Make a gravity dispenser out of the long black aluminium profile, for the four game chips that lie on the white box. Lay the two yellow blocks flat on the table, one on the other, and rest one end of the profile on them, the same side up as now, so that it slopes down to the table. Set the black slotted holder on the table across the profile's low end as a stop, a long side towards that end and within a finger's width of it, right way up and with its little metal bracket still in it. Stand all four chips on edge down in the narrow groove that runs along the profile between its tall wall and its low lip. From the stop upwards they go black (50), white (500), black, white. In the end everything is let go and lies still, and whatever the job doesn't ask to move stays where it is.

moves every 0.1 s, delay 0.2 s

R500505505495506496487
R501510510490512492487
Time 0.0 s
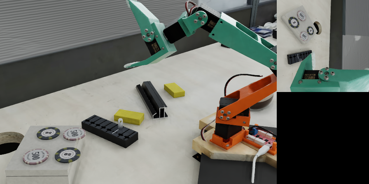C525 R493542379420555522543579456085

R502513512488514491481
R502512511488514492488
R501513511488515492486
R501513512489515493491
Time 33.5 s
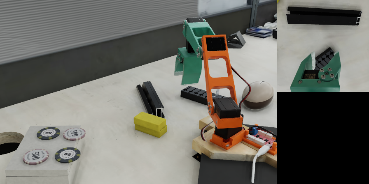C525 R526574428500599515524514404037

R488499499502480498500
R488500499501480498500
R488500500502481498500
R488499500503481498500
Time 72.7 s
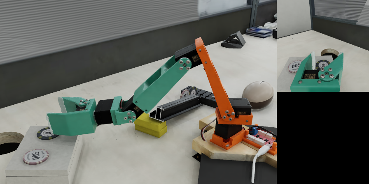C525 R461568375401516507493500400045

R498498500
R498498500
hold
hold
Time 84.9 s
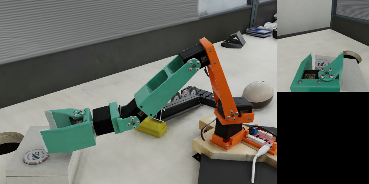C525 R462567359403519486515501401045

R496501497499499503500
R498500499
R499499499
hold
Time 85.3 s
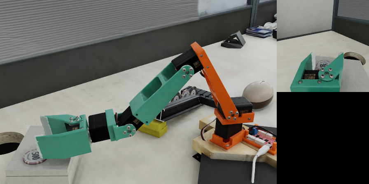C525 R460568358402515484516500401045

hold
hold
hold
hold
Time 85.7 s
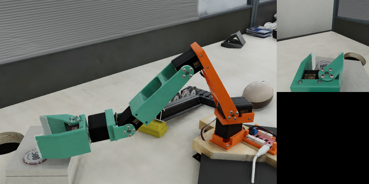C525 R460568358402514484516500401045

hold
R494505499499500508500
R489511498497500515500
R494511499498500509500
R499505500
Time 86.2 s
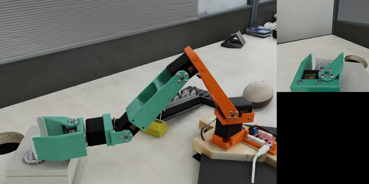C525 R459568358402508484516500401045

R500503500
R500503500
R500503500501500499460
R501503500501500498460
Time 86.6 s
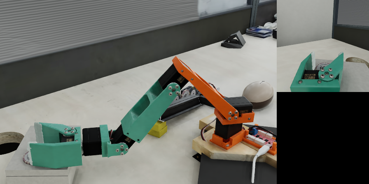C525 R457571357401499484516500401045

R501503500500500498465
R501503500500500499465
R500502500500500500465
R501496500501500494490
R501490500502500488490
R508487508504503486490
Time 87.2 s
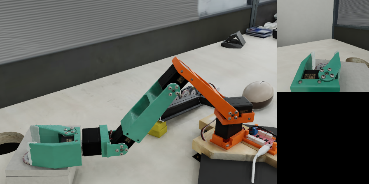C525 R457571357401498484516500401037

R514486517506505486490
R517489520505506485490
R517489521505507486490
R518491520505507485490
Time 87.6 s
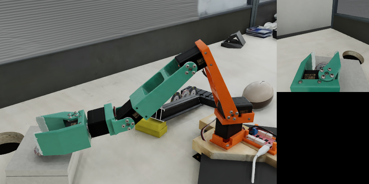C525 R461567360404523487514500401037

R518492521504507485490
R518493521503507485490
R519494520503508485490
R518494520502508487490
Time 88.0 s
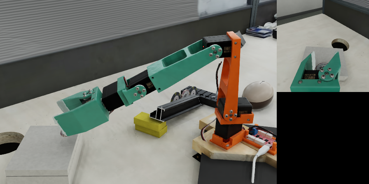C525 R468565367412547497505503400037

R518493520502508487490
R519494520502508487490
R518494520501509488490
R517495520500510488490
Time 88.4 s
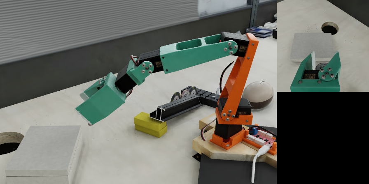C525 R477565375427568507494505400037

R517496519499510488490
R517498518499510488490
R517500518498510487490
R516500518498510488490
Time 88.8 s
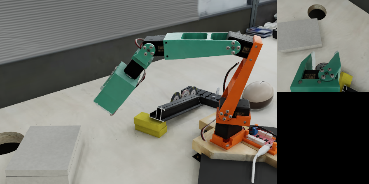C525 R485565383446583515481505402037

R516500517497510488490
R517502516496511488490
R516503516496511489490
R515504516495511488490
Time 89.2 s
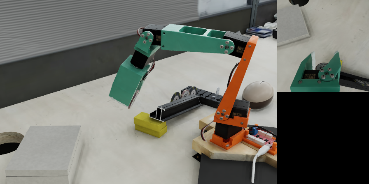C525 R492566389465592517467505406037

R515504516494511489490
R509501509497506494490
R508502508497505495490
R510503510496507494490
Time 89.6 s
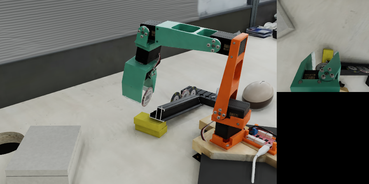C525 R498568395483598513453504412037

R509503509496507494490
R505501506498503497490
R505501505498502497490
R506501506498504497490
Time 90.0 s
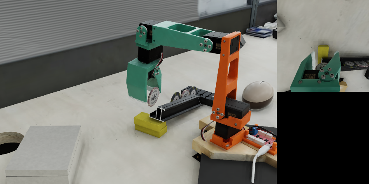C525 R501570397493599508446503416037

R506502506498504497490
R505502506497503497490
R505502506497503497490
R505501506498503498490
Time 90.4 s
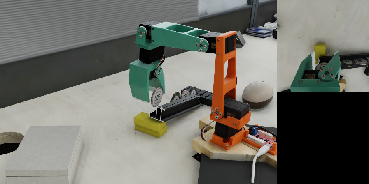C525 R503571399498600504442502418037

R503499504
R501499503
R501499502
R501498502
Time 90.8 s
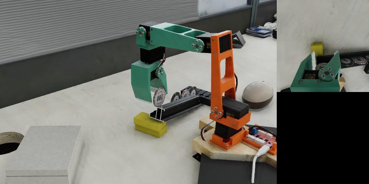C525 R505572400501600501440502420037

R501498502
R501498502
hold
hold
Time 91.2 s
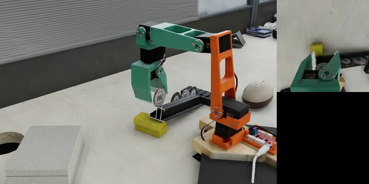C525 R505572400501600501440502420037

hold
hold
R501502499501500501490
R502503498502501502490
R502505498501501501490
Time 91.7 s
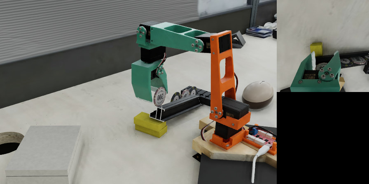C525 R505572400501600501440502420037

R500507498499500499490
R499507498
R498507498
R499508498
